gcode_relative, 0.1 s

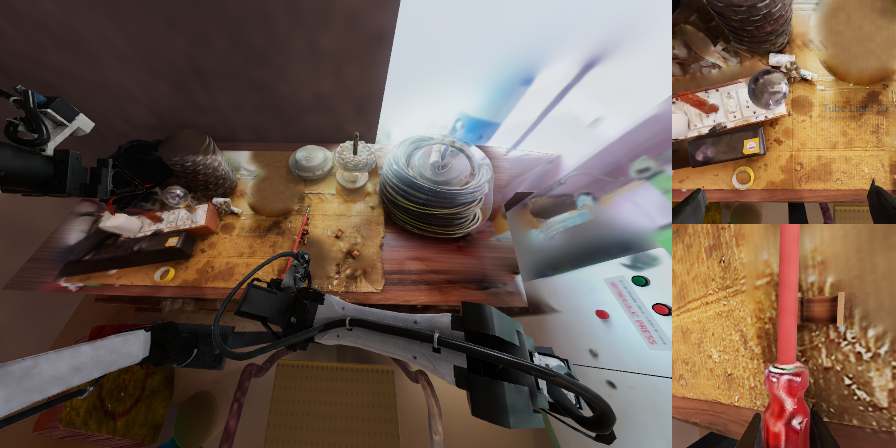R 155 177 23, 41 43 -81, -13 -85 -51, 26. L 271 447 298, 46 1 -89, 2 -100 0, 92. Camera 62 6 559, 49 5 -87, 6 -100 -3

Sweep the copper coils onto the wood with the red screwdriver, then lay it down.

T1 G91 G1 X-4.7 Y-14.8 Z-0.2 A-1.5 B0.7 C0.5 S0.0
